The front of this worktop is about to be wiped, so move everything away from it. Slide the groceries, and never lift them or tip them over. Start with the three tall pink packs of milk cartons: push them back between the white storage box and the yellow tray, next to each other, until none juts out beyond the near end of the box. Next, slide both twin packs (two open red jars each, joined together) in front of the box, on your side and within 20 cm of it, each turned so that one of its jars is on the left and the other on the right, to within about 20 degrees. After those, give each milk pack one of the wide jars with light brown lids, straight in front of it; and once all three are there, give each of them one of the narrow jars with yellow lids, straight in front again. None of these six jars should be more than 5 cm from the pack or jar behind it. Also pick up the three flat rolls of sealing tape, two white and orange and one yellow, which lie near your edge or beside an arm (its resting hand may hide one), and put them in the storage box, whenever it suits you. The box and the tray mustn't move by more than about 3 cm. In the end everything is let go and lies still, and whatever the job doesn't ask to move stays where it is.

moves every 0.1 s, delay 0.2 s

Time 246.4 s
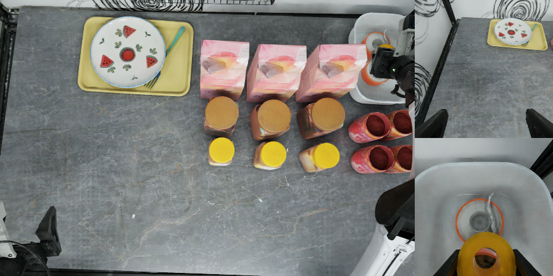C581 R622705344508577564600498490058 L420658247494562578600500508090

R495510509503497503509
R495509508503497503505
R495509505501498503500
R496503503
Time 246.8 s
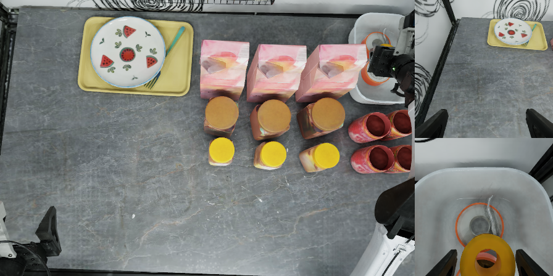C581 R622705345508575565600498491069 L420658247494562578600500508090

R498497502
R499494502
R499484492
R498473481
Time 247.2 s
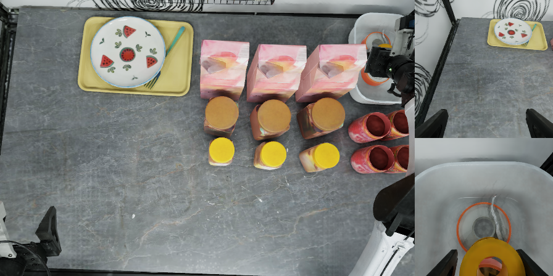C581 R621709346505575566600500492068 L420658247494562578600500508090

R498461473
R500443472
R503444483505500498500
R503460489503500499500
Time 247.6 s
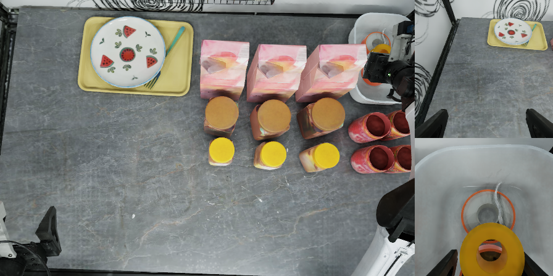C581 R619707341503577563600502493068 L420658247494562578600500508090

R502484491
R502499490
R503500491
R503500491
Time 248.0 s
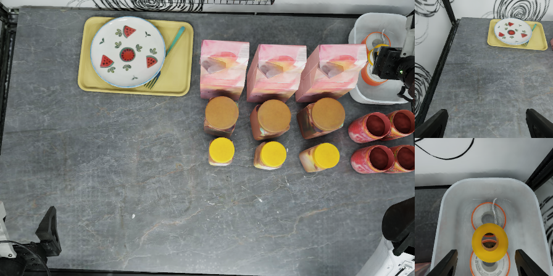C581 R618695341503573568600501494068 L420658247494562578600500508090

R503499492
R504498493
R504495495
R503492498
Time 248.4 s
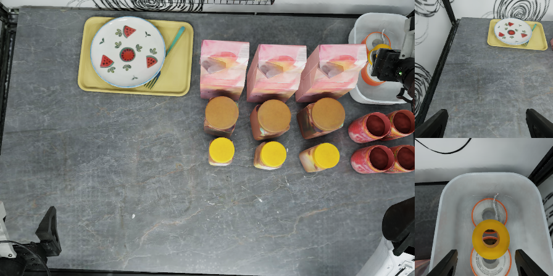C581 R618696339503575566600502493068 L420658247494562578600500508090

R501491500
R500492502
R500496501
hold
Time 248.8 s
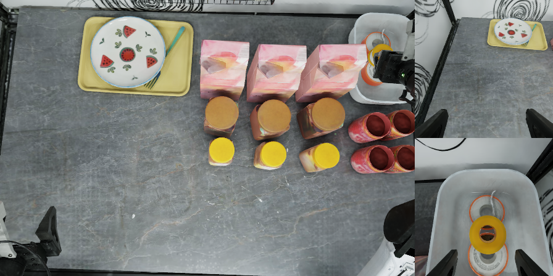C581 R619696338503576565600502493068 L420658247494562578600500508090

R499502501
hold
hold
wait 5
R497492490501501499500
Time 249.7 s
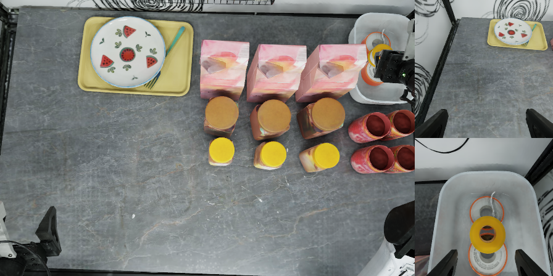C581 R619695338503575566600501493068 L420658247494562578600500508090

R493484478502501499500
R490477467503501499505
R490465468506501499505
R490462470508501499500
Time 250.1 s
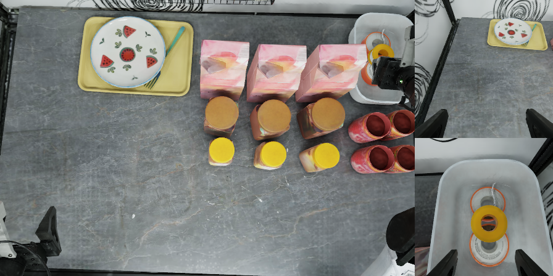C581 R618696332504577564600501493068 L420658247494562578600500508090

R493472481506501499500
R492481479504501500500
R490486475503501500500
R486488465502502501500
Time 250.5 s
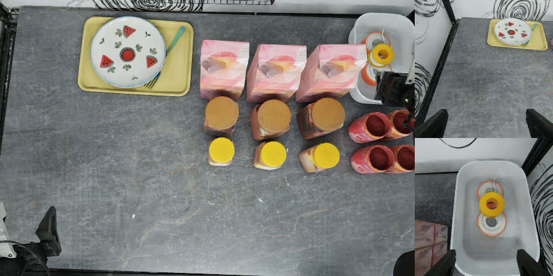C581 R614685322505573568600500492072 L420658247494562578600500508090

R489486474
R489480477504501500507
R488481476504501500507
R485486466
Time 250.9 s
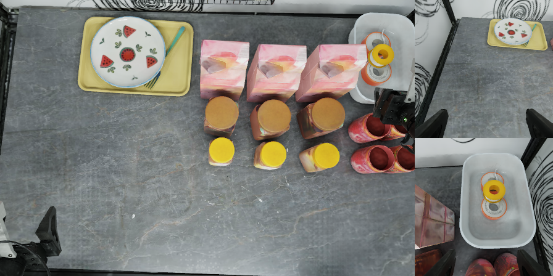C581 R611681311506572569600500491073 L420658247494562578600500508090

R487488474
R488487474502501501500
R487490471
R484492462500501502500
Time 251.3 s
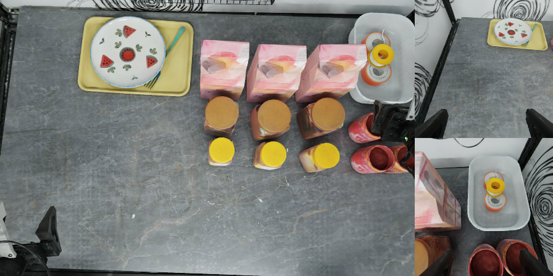C581 R607675302507570571600499491078 L420658247494562578600500508090

R487492472
R487491471500501501506
R486494469499501502506
R484497460497501502500
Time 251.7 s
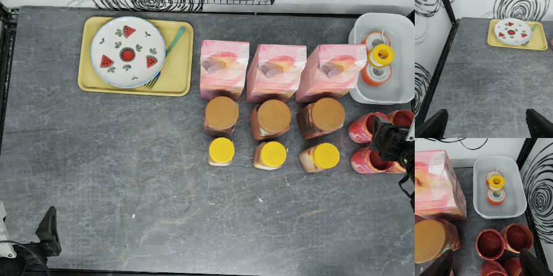C581 R603670292508567574600499490079 L420658247494562578600500508090

R487497469497501502500
R488496469498501502500
R487499466497501502500
R484501459496501502500
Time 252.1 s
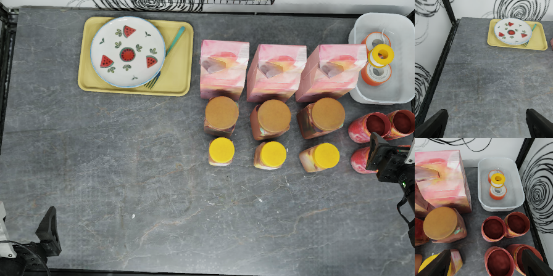C581 R599665281508565576600499490083 L420658247494562578600500508090

R487500468496501502500
R488499468497501502506
R488502465496502502506
R485503458495502503500
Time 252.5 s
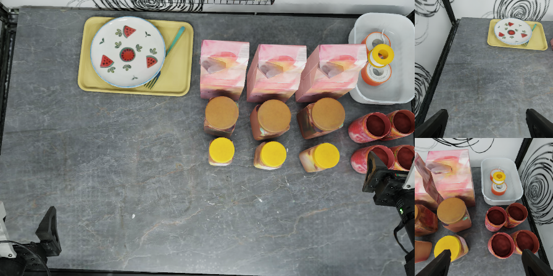C581 R595661271509563577599499490084 L420658247494562578600500508090

R488502467496501502500
R489503468496502502500
R490508469494502502500
R489509467494502503500
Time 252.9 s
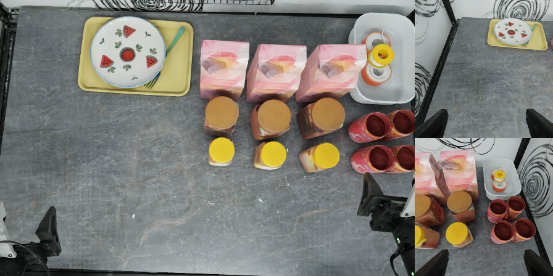C581 R591657260509560579599499489088 L420658247494562578600500508090

R491506470495502502500
R493507476495502502500
R495511481494502502500
R496513485494502502500
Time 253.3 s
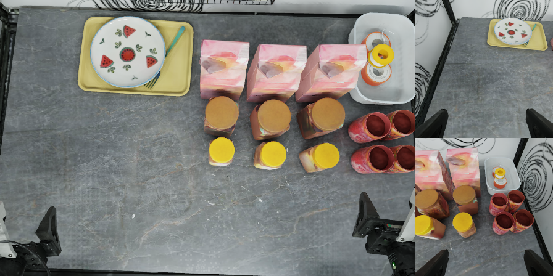C581 R587655252509559580599499489088 L420658247494562578600500508090

R497513487495502502500
R497511488496502502500
R497509490496502501500
R497509490496501501500
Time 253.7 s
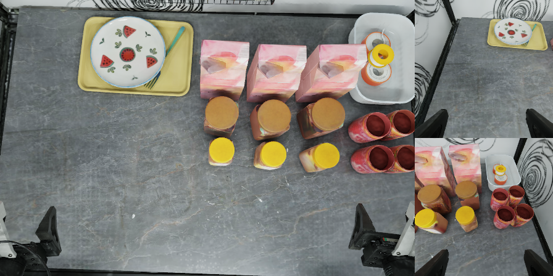C581 R585656246510559580599499488088 L420658247494562578600500508090

R497509491496501501500
R499509493496502501500
R500508496496502501500
R500507498496501501500
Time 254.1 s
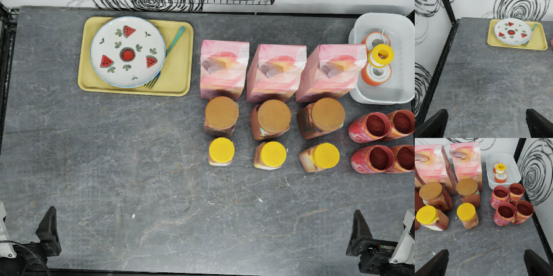C581 R584656243510559580599499488088 L420658247494562578600500508090

R501507498496501501500
R500507499497501501500
R500506499497501501500
R500505499497501501500
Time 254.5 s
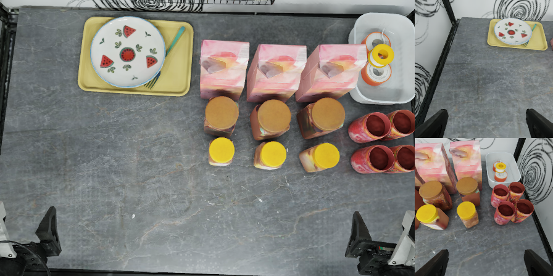C581 R584657243510560580599499488088 L420658247494562578600500508090

R500503500
R500502501
hold
hold
